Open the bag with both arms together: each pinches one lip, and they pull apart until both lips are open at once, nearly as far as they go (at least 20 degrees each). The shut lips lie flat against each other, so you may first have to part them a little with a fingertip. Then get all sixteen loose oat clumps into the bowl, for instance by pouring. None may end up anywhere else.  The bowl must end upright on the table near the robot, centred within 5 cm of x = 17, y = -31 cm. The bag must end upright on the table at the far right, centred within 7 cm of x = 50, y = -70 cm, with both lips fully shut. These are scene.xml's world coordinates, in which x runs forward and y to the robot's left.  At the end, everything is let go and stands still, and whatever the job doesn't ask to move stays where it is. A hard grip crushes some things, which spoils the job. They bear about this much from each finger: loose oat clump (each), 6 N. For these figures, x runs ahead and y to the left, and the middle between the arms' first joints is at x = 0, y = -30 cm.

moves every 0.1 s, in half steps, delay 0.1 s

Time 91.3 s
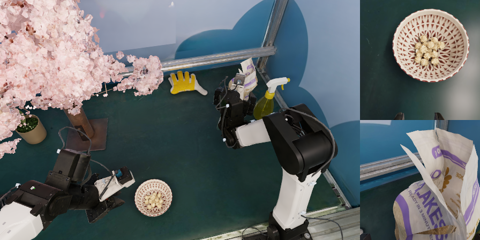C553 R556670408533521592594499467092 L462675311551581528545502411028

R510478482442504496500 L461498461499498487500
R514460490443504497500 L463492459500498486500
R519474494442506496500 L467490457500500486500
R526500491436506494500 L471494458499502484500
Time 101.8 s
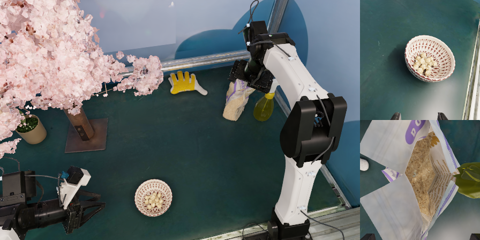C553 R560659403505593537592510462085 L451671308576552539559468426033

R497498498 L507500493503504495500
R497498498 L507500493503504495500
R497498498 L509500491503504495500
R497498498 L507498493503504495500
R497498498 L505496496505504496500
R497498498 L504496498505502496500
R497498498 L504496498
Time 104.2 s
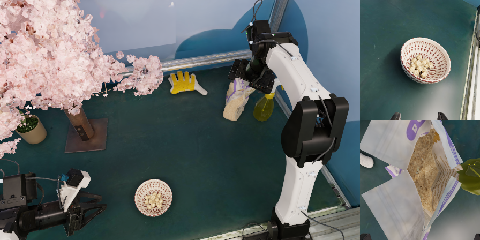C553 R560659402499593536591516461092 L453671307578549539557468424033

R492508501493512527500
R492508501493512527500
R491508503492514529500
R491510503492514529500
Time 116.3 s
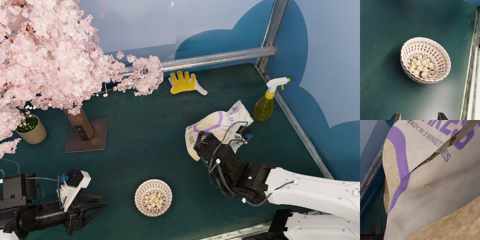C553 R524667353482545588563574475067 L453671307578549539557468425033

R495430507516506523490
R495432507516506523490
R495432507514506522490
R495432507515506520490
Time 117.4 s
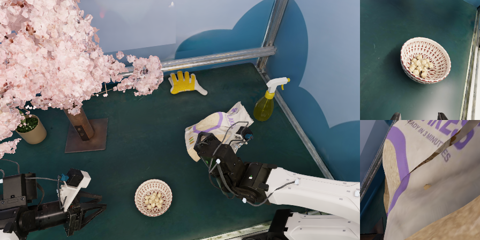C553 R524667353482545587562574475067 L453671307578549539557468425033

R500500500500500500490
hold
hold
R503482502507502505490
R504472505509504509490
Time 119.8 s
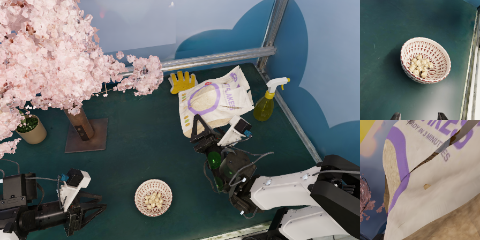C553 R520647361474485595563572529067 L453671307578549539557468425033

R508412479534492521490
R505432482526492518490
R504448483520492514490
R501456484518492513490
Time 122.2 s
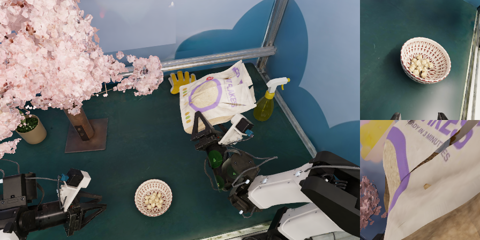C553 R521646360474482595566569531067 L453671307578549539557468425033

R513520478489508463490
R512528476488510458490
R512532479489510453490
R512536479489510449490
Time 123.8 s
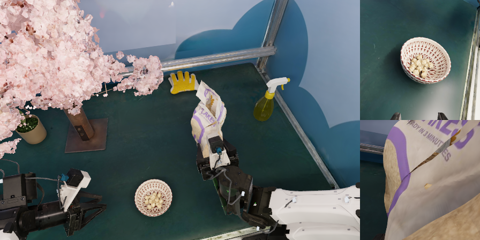C553 R525661348479512597595480523067 L453671307578549539557468425033

R516488477513502450490
R516490477514504449490
R518490478514504449490
R518492478514504449490
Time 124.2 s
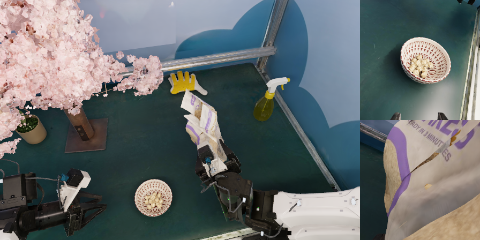C553 R525661344478512597585454525067 L453671307578549539557468425033

R519490479514504449490
R519488479513504450490
R518488478514504449490
R516486477515504450490
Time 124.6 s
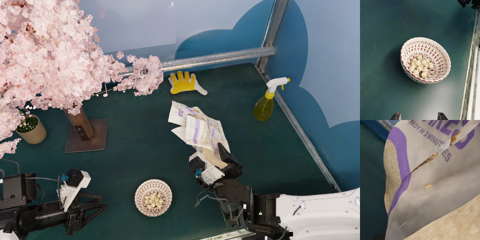C553 R525662340478513597568431525067 L453671307578549539557468425033

R513482475515502450490
R513478475517502451490
R514476476517504451490
R515474479519504452490
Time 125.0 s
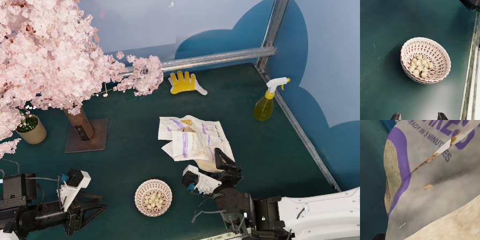C553 R524662336476512596545414522067 L453671307578549539557468425033

R515472479519504452490
R515468479518504454490
R512466476519504455490
R509464477519502455490
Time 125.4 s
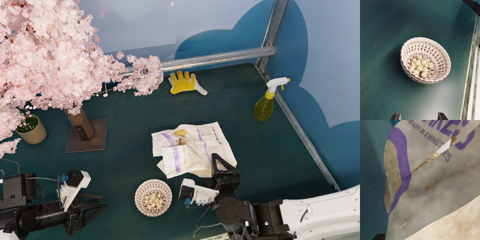C553 R524662331474511596519403517067 L453671307578549539557468425033

R503462475523500457490
R499460473521498459490
R498460474524496463490
R500460478519498469490
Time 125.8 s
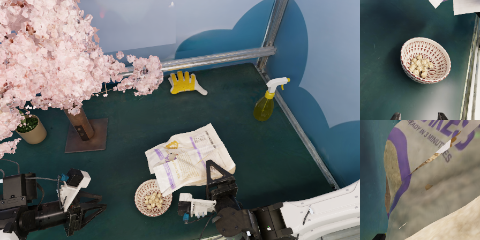C553 R522661326468510594492401508067 L453671307578549539557468425033

R504462483519500477490
R509468491512506486490
R509468494511506491490
R509472491511506491490
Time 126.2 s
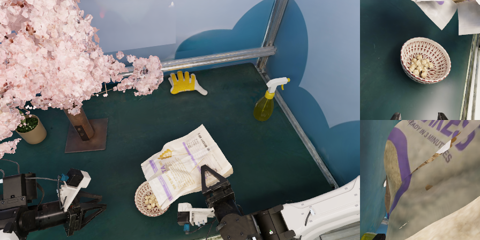C553 R520659323464508593477403499067 L453671307578549539557468425033

R505470489511504488490
R505472486511502488490
R506474492509504491490
R508474496507506497490
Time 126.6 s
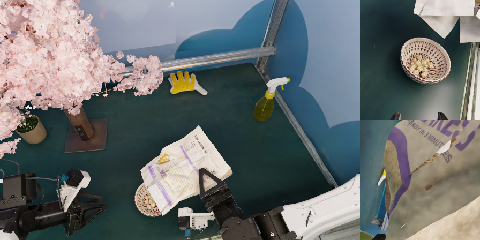C553 R519658321461507592468406493067 L453671307578549539557468425033

R512474501503508502490
R510474502503510507490
R510474502501510508490
R510474502500510510490
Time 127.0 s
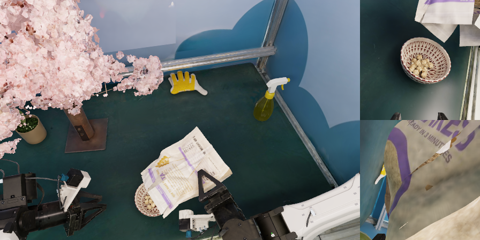C553 R519658320460507592464407491067 L453671307578549539557468425033

R510474502500510510490
R510474502500510510490
R510474502501510513490
R510472502501510513490
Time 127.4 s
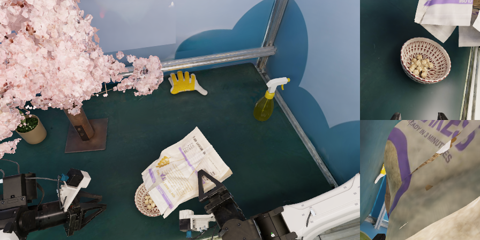C553 R519658320460507592463408491067 L453671307578549539557468425033

R510472502501510513490
R510476502499510512490
R510478502499508512490
R510478502499508512490
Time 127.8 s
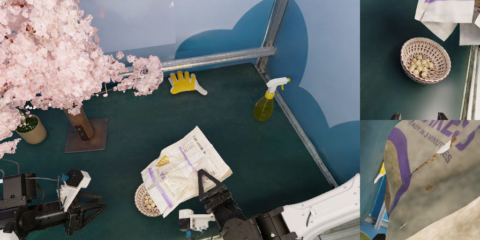C553 R519658320461506592463407491067 L453671307578549539557468425033

R509476501499508512490
R509476501499508512490
R509476501499508512490
R500460500501504508490
R488444499503500502490
R486440500507500490490
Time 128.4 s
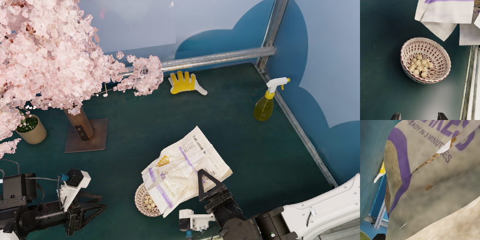C553 R519656320461506592462408490067 L453671307578549539557468425033

R484444501508502479490
R486450502508502467490
R488458504511502456490
R487464505513504450490
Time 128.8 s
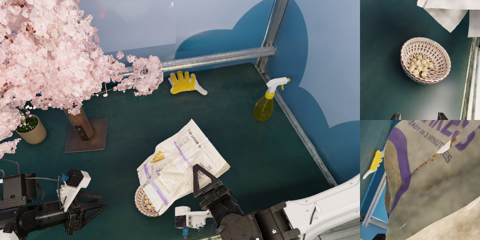C553 R515647320461507592453413487067 L453671307578549539557468425033

R487470505512504448490
R482470505513504446490
R482468505512504448490
R481468506512506448490
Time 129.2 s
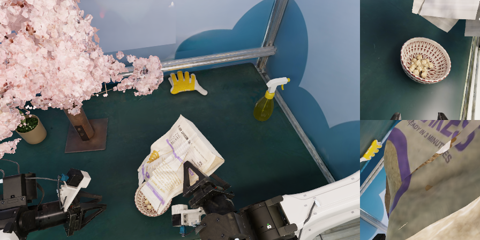C553 R511642320463511592434427482067 L453671307578549539557468425033

R481466506513506446490
R479468505513506446490
R481470506512508448490
R480474508515508447490
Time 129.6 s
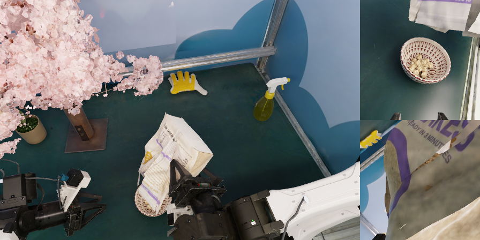C553 R505638319466515593420444480067 L453671307578549539557468425033

R480476508515508447490
R481476509516508445490
R480472508516508445490
R480470508518508447490
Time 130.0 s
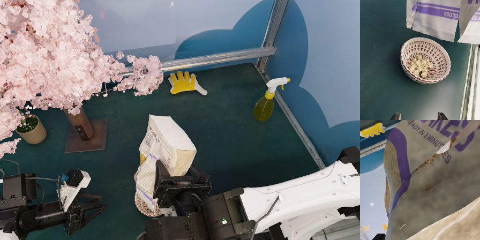C553 R497636318471520593409465479067 L453671307578549539557468425033

R481470509519508445490
R481470509520506443490
R481470509521506442490
R481472509521504442490
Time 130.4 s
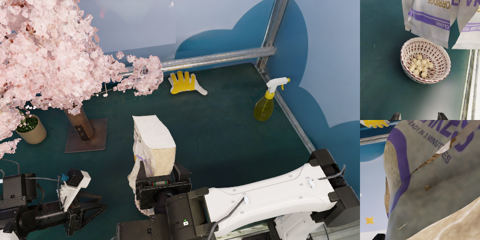C553 R488633317476524594403486479067 L453671307578549539557468425033

R481474509522504440490
R499478512522504452490
R515480513519502462490
R527478514518502474490
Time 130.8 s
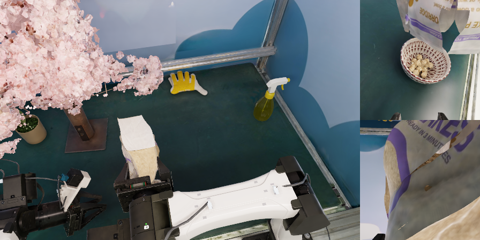C553 R482633317481525595402504480067 L453671307578549539557468425033

R527474514518502478490
R543470515514502498490
R559466517511502515490
R575466518510502531490
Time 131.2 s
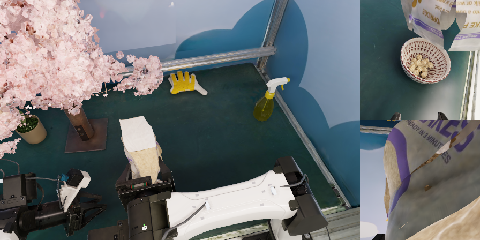C553 R484634317482525595402505480067 L453671307578549539557468425033

R582460518507502542490
R579460516507502549490
R572470516506502551490
R567476513507502549490
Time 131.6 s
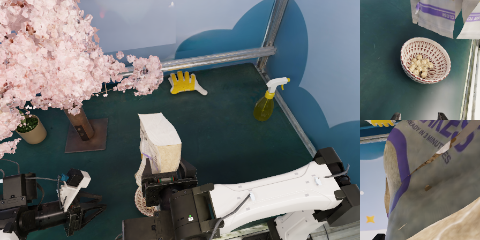C553 R494632319477525594403484480067 L453671307578549539557468425033

R561476511506504551490
R558478508505504552490
R556484507507504553490
R556496507504506554490
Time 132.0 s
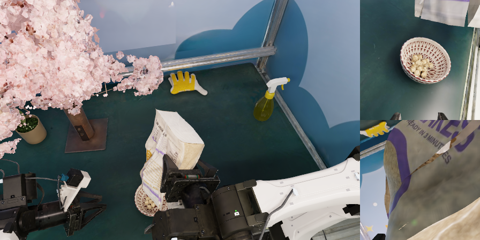C553 R503633320470522593411459481067 L453671307578549539557468425033

R553500508503508556490
R547506506502508557490
R545512505500508559490
R543516505499510560490
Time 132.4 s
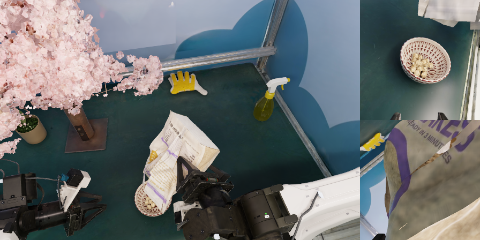C553 R510638320463518591424438481067 L453671307578549539557468425033

R538514505496512561490
R531516505495512560490
R527514504495510555490
R524510504493510551490
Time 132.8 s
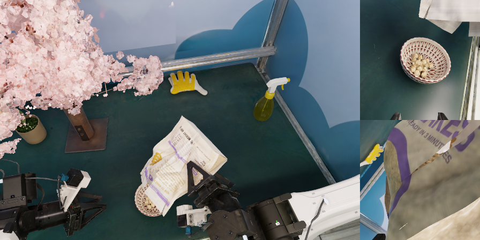C553 R514645320459512590441421483067 L453671307578549539557468425033

R519494504495510538490
R515490503495510535490
R513496502495508531490
R516508501497506529490
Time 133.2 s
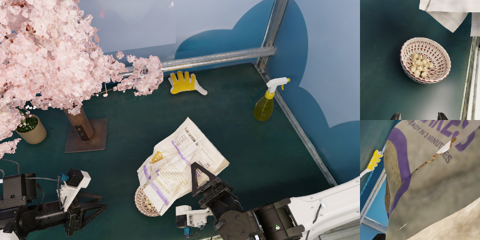C553 R516647320459508591453413486067 L453671307578549539557468425033

R516510501496506527490
R513506502495506528490
R512502501493506527490
R510500500496504524490
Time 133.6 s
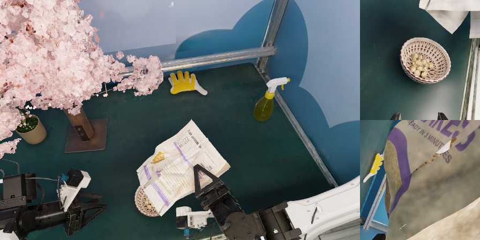C553 R517650320459506591461409488067 L453671307578549539557468425033

R509500501496504517490
R507498500496504512490
R506496502499504509490
R506496502500504507490
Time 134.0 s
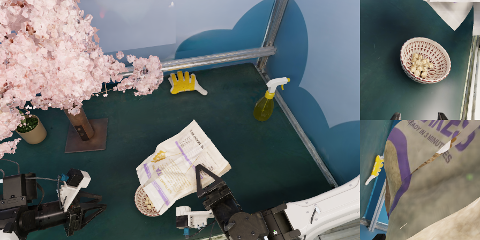C553 R517650320459504591466407489067 L453671307578549539557468425033

R504498501498502506490
R504500501
R506502499
R504500501
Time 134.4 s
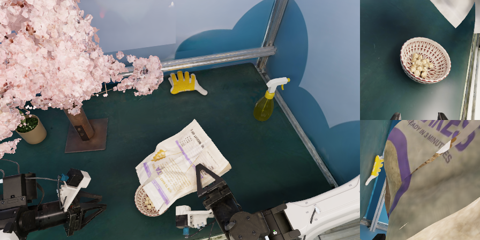C553 R517650320459504591467406489067 L453671307578549539557468425033

R504500501
R504498501
R504498501
R504498501
R504498501
R505496506496504512490
R508494513493504520490
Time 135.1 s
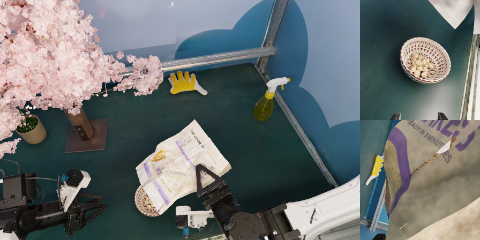C553 R517650320459504591467406490067 L453671307578549539557468425033

R510504524490508532490
R512516535489508544490
R510526541487508550490
R506526541488506555490
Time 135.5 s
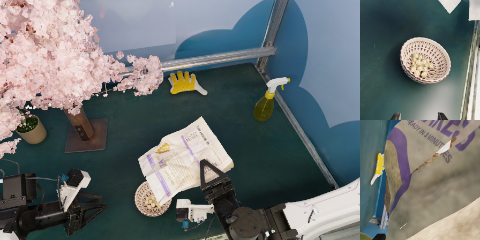C553 R520652324465503593477403495067 L453671307578549539557468425033

R503510541486506561490
R505500542487506567490
R506494543488508570490
R508498545487508567490
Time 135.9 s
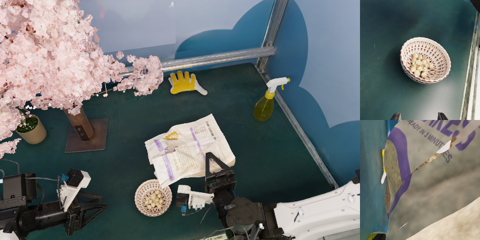C553 R523657332473502596498400501067 L453671307578549539557468425033

R508502545489508565490
R510502546490508564490
R507504546491508562490
R506502548491508562490
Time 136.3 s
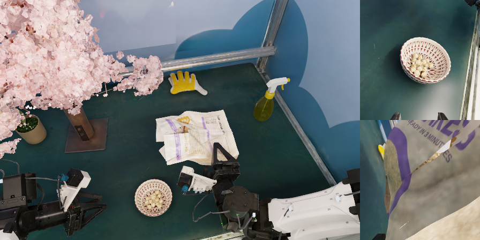C553 R526659340484502599524403506067 L453671307578549539557468425033

R505500552494508564490
R504496557496508565490
R501492562499510568490
R500486563500510570490
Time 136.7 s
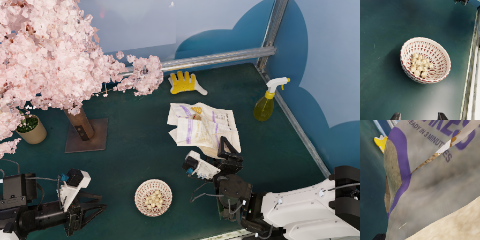C553 R531664349494505600545411507067 L453671307578549539557468425033

R497482564503510573490
R499484565504512571490
R502488567505512569490
R505490569506512568490
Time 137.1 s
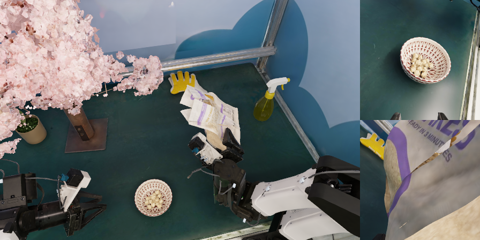C553 R534666359505508600566425503067 L453671307578549539557468425033

R509488575509512567490
R508488579512512567490
R508488583515512566490
R509486585517510566490
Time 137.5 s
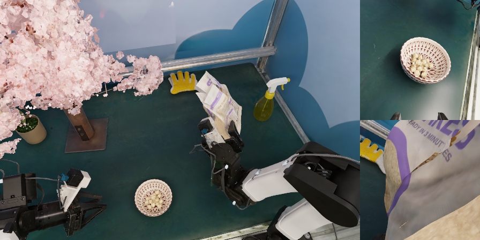C553 R539670371516512598584447493067 L453671307578549539557468425033

R511486586519510564490
R513484587520512563490
R516484589522510559490
R519484589523508555490
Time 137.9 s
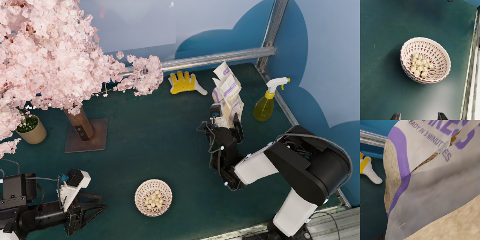C553 R543672383523514596593466483067 L453671307578549539557468425033

R519486577521504547490
R519486577523502543490
R520482583526502540490
R521480588529502539490
